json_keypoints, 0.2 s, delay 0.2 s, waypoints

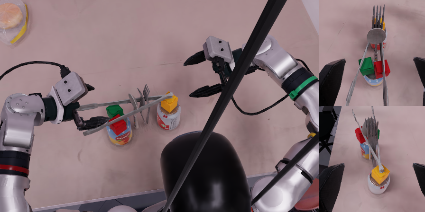R 322 -70 236, 9 88 -47, 100 -10 1, 83. L 298 151 236, 25 -80 -54, -96 -27 -4, 83. Camera -105 94 906, 48 -10 -87, -20 -98 0
{"right": {"points": [310.8, -175.1, 292.8, 270.5, -65.0, 235.5, 372.9, -74.9, 236.6]}, "left": {"points": [267.7, 248.0, 300.0, 248.9, 137.3, 233.4, 347.5, 165.6, 237.8]}}

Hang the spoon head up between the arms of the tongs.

{"done": true}
